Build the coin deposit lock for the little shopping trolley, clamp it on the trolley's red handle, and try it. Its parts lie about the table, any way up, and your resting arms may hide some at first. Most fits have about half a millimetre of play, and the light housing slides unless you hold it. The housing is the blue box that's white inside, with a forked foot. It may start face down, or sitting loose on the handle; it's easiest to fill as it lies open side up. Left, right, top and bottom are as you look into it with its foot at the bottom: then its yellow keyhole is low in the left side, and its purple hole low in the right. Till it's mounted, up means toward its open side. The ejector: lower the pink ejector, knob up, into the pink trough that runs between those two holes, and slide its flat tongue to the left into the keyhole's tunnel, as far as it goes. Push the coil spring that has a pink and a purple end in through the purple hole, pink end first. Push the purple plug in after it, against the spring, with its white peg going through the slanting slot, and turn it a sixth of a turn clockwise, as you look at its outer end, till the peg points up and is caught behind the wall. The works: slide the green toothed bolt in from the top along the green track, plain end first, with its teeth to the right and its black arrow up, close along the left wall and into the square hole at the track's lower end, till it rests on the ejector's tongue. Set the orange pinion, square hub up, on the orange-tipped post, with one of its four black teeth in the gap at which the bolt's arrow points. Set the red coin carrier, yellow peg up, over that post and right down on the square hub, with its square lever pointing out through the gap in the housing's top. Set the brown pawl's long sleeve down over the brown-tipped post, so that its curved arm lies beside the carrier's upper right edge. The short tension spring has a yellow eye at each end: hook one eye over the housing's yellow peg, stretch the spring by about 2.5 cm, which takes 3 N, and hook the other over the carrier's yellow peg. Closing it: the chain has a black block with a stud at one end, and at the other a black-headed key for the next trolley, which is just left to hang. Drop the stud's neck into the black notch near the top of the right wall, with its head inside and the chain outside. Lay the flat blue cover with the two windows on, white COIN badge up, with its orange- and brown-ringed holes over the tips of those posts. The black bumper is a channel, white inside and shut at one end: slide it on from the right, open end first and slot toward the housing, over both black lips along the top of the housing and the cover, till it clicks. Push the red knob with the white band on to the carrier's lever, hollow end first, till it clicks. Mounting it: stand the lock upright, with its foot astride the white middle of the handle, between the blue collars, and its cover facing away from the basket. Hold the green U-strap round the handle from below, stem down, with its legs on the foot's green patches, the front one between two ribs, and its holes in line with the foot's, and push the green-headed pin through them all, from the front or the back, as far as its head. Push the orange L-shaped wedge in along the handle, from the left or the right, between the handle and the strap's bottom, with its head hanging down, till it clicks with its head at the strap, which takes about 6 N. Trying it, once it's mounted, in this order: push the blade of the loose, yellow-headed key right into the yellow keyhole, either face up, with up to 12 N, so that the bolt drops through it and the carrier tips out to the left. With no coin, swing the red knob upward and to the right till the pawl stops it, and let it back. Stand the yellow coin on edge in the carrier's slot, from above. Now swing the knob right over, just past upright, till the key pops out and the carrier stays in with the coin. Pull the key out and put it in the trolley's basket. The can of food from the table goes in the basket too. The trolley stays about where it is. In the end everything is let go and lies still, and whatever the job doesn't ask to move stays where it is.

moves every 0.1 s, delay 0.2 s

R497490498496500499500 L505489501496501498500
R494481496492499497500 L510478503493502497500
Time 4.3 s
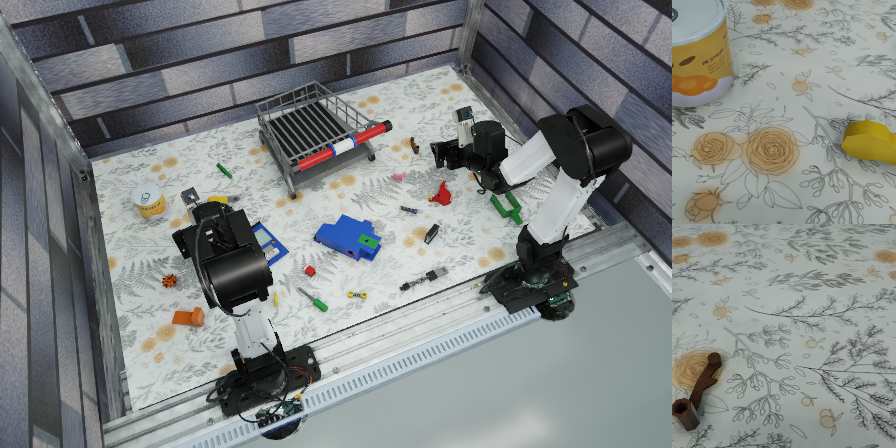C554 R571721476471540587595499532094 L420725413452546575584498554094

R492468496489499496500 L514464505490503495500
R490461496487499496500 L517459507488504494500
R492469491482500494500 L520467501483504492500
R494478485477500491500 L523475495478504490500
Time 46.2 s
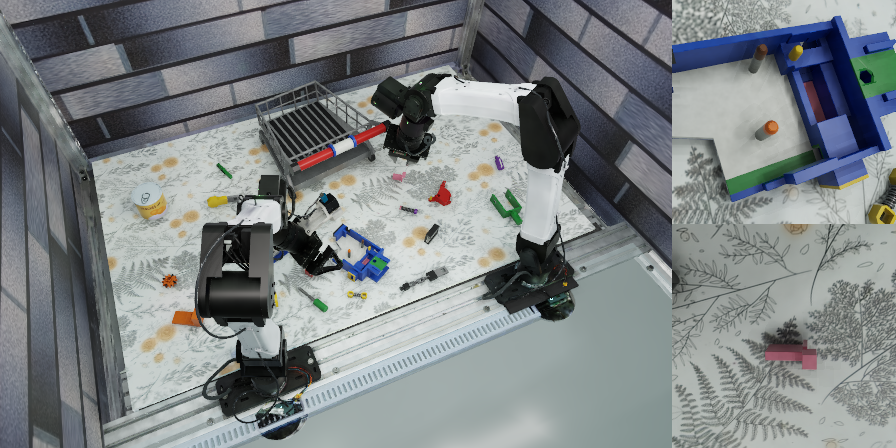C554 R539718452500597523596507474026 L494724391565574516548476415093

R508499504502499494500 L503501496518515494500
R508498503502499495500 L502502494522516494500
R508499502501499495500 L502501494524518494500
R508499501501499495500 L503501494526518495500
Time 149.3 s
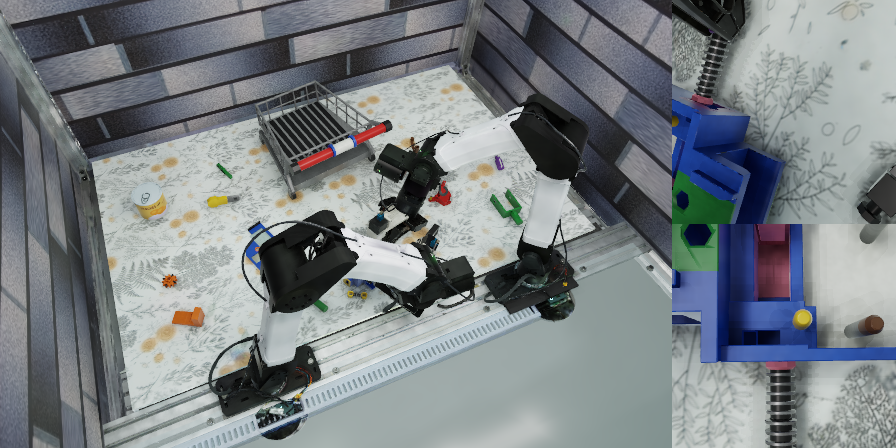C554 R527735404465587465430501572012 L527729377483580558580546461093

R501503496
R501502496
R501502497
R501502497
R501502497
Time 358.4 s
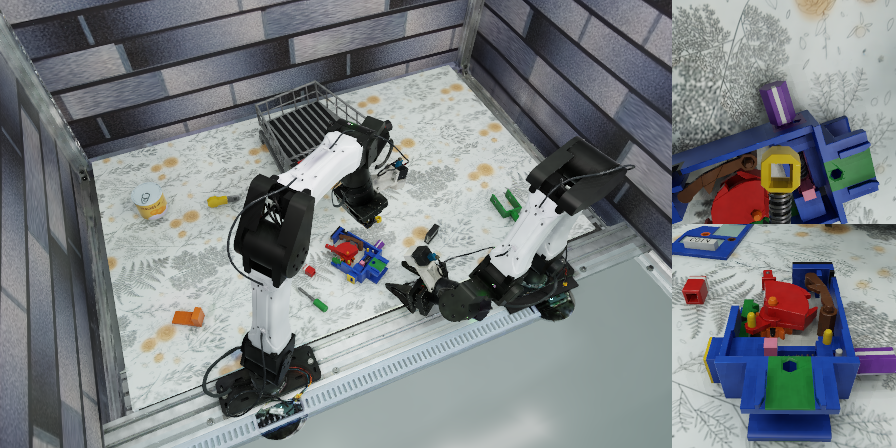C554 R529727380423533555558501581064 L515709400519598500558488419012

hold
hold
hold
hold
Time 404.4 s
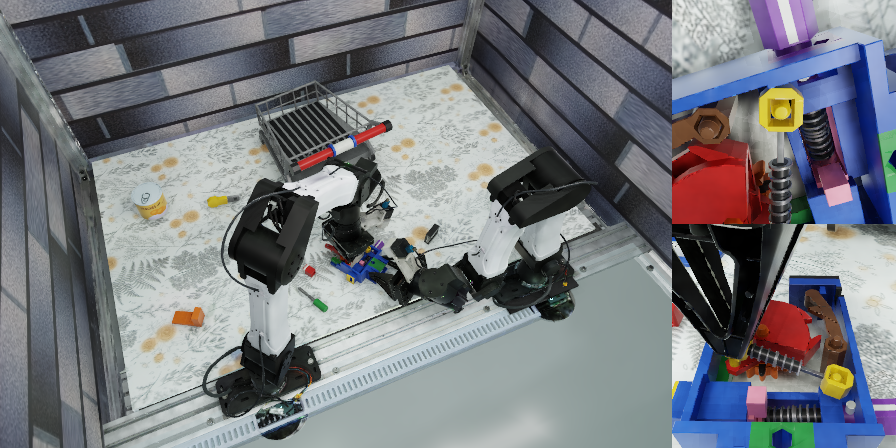C554 R520731388423532555558500581048 L505728391507600497559494419011

L498502501504499497490
L498503498503499498490
L498503498
L498503498
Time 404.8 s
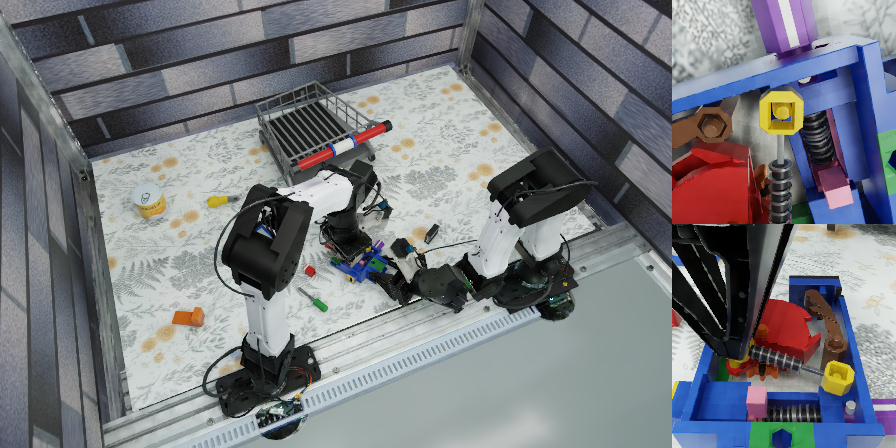C554 R520731388423532555558500581048 L505728391510599501559495419011

L498503498
L498503498
L498503498
L498503498
L498503498
L498503498
L498503498
L499504499499500502490
L500505499499501504490
L496502496494501509490
L493499492489501515490
L494498494490501514490
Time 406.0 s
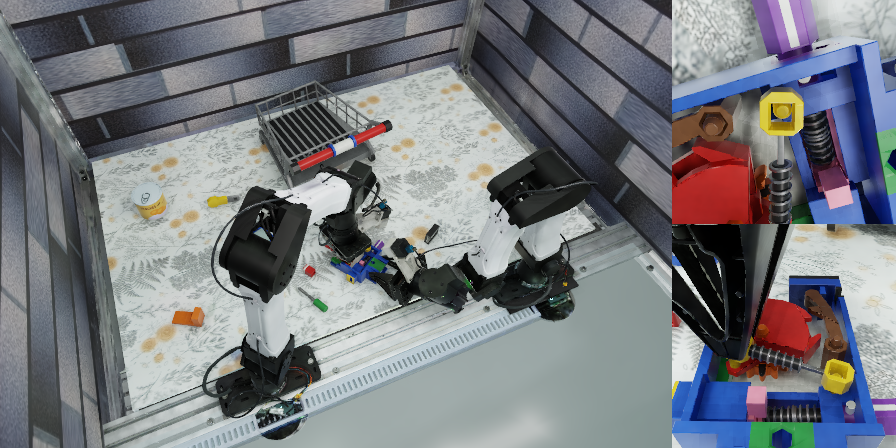C554 R520731388423532555558500581048 L505728391510600501559495420011

L495496496493501511490
L494496495494500509490
L495495497495500508490
L495496497496501507490
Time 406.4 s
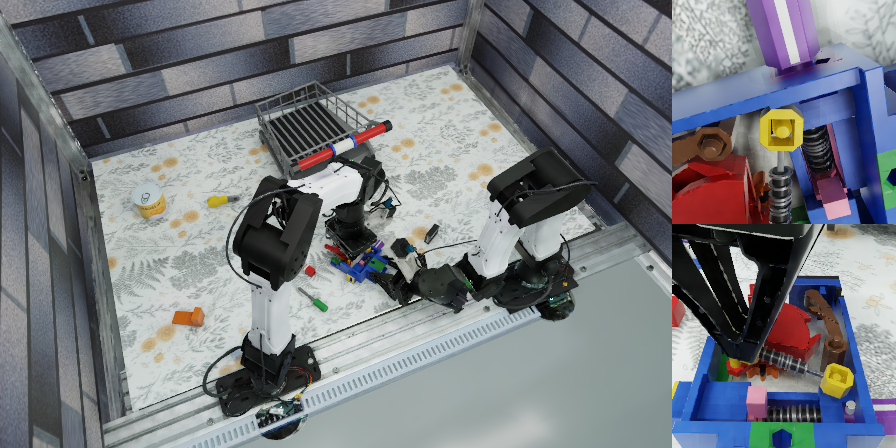C554 R520731388423532555559501581048 L506728392503600494560494420011

L494496496497501506490
L493497496498501506490
L493497496499501505490
L494497496499502505490
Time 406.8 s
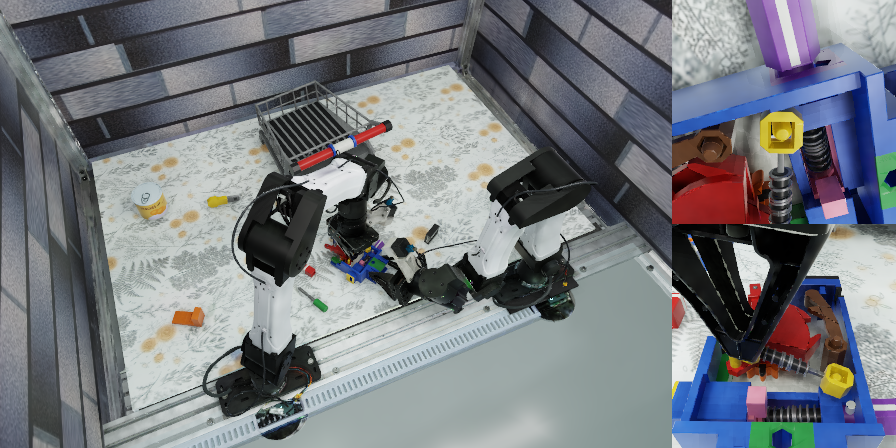C554 R520731388423532555559502581048 L507727392501600492560493421011

L494497496499502505490
L494497496499502505490
L494497497499502505490
L493497496499502503490
L493496496500502501490
L495498498503503497490
L496500501506503494490
L496501500507503493490
L496501500506503493490
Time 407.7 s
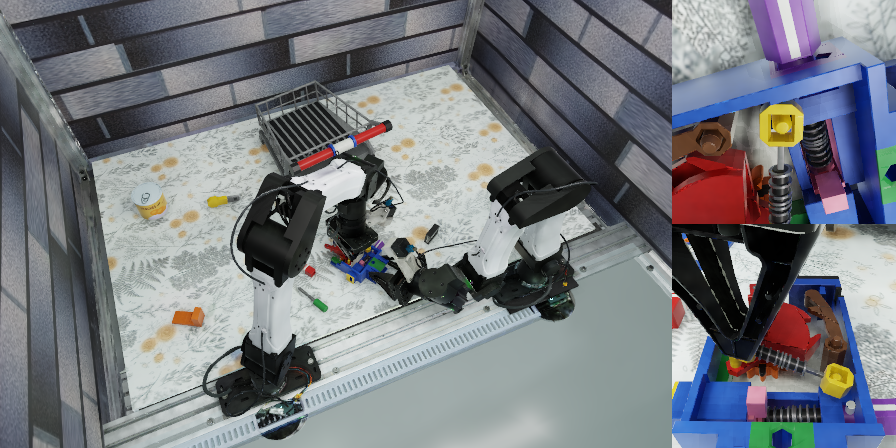C554 R520731388423532555559501581048 L506727391503600493560493420011

L497500500505502495490
L496500499504502497490
L496500498503501498490
L495499497502500499490
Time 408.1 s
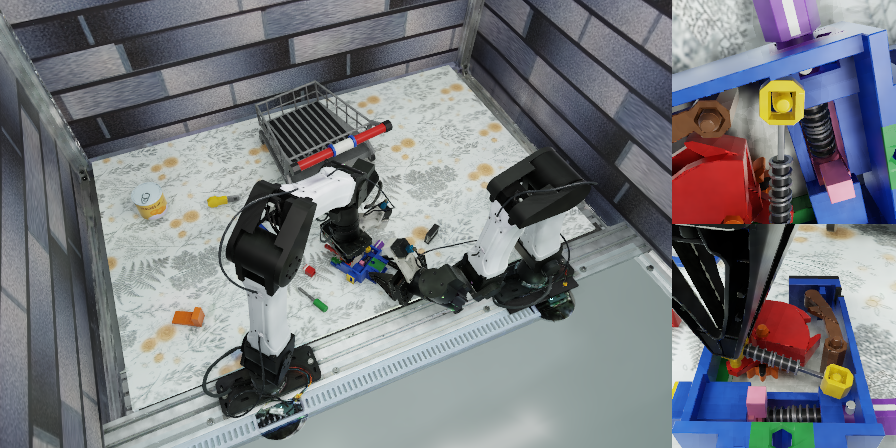C554 R520731388423532555558501581048 L504728390507600497559494419011

L496499497
L497499498
L497499498
L497499498
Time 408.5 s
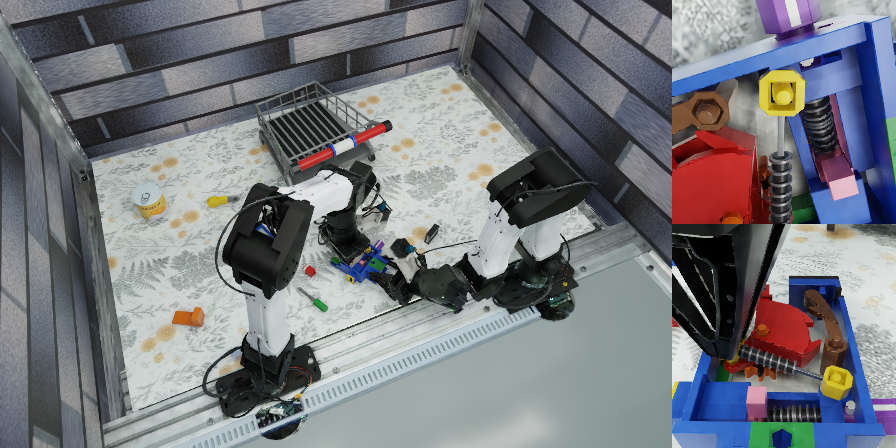C554 R520731388423532555558501581048 L504729390508600498559494419012

L497499498
L497499498
L497499498
L497499498
L499499500
L502499501
L504500501
L505500503501498500490
L507501503
L509501505502497499490
L510502506502497499490
L506502505504498496490
L502502504506500494490
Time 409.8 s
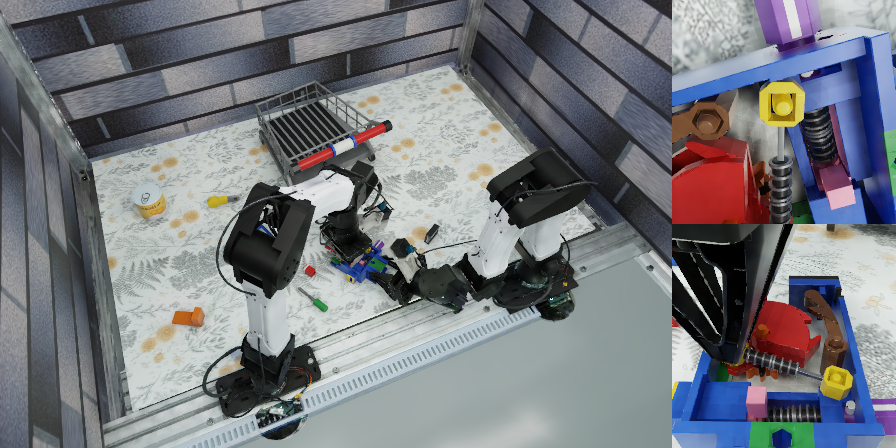C554 R520731388423532555558501581048 L505729390508600499561494421012

L500504502507500493490
L499505501506500493490
L499505500504500495490
L499505500502500497490
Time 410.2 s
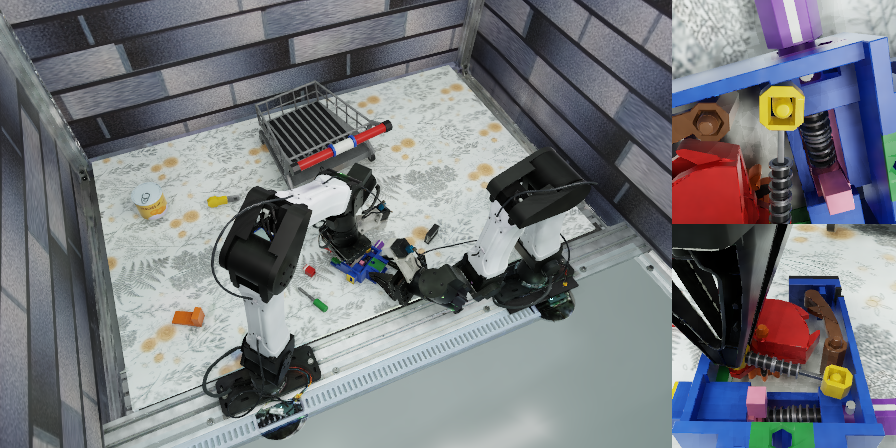C554 R520731388423532555558500581048 L505729390512599504561495421011

L499505500
L499505500
L500500500
hold
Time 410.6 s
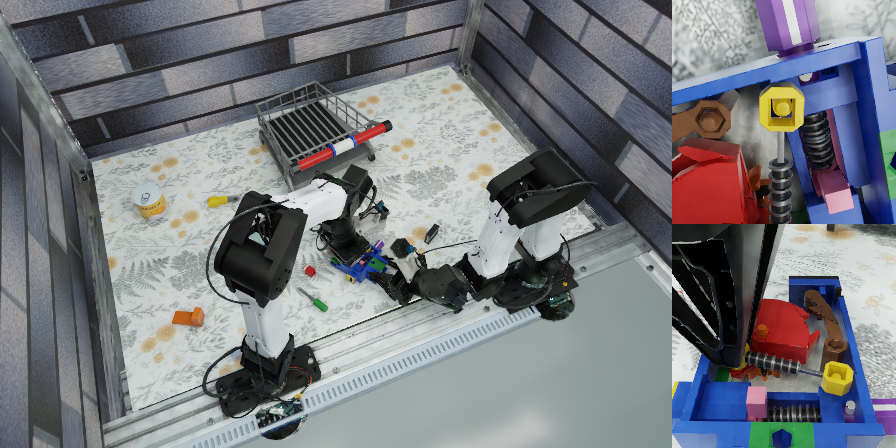C554 R520731388423532555558500581048 L505729390514599505561495421011

L500499500
L501498500
hold
L501498500500500500514
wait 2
L502500499500501499492
L502500499500502499491
L503500499500502499494
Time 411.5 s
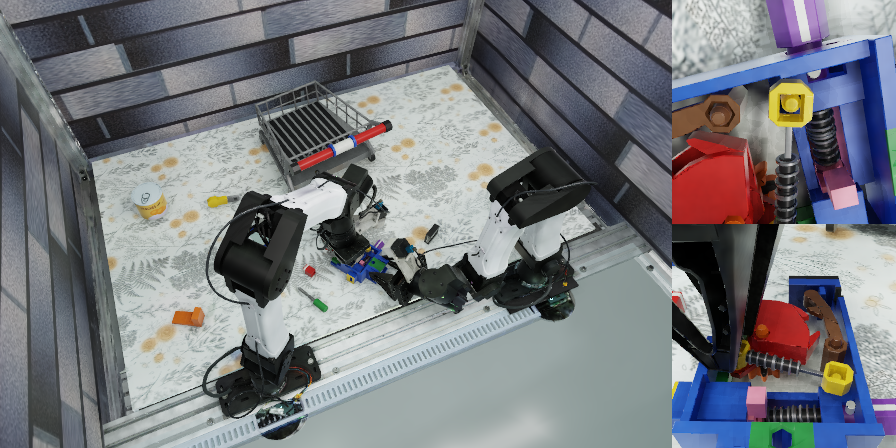C554 R520731388423532555559500581048 L505729390513599506563496422021

L503500499
L503500499
L503500499
L503500499
L503500499
L503500499
L503500499
L503500499
L503500499
L503500499
L503500499
L502498500
L501496501502503498500
L497491497500503500500
L493485493498503501500
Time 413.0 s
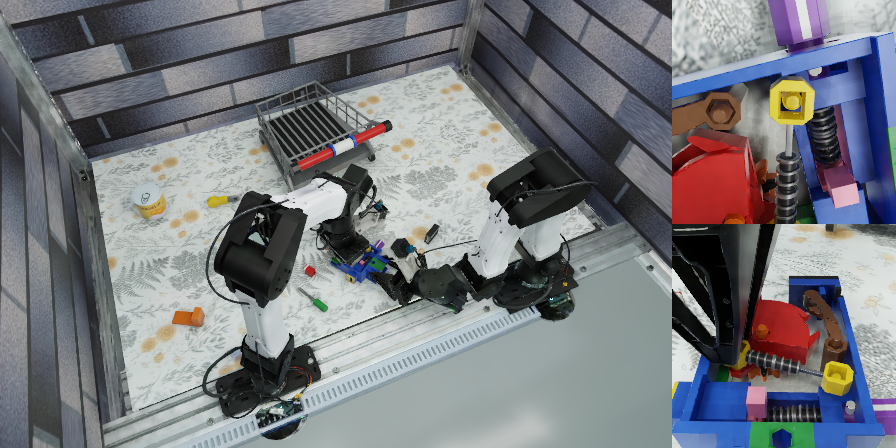C554 R520731388423532555559500581048 L505729390513599506562496422016

L495474495498501500500
L497463498499499500500
L508463507504499495500
L516467515508500491500
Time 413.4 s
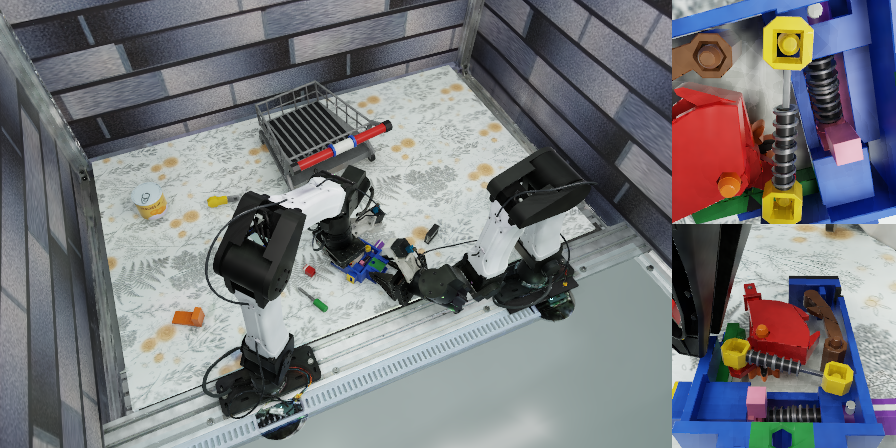C554 R520731388423532555559500581048 L499727386505600498562495422015

L517477514508500490500
L518481514508500490500
L519482517509500490500
L519482518509500490500
